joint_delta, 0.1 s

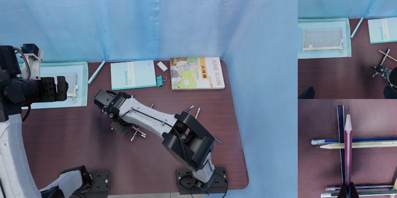R joints 54 112 82 -59 1 -4, 219 60 45, 2 -1 -100, 84 -55 2, 6. L joints 12 76 99 -84 7 10, 273 267 313, 50 -1 -87, -1 -100 1, 95. Camera 15 -13 867, 35 -2 -93, -4 -100 1

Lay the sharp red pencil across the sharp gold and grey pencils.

R505506486525491494494
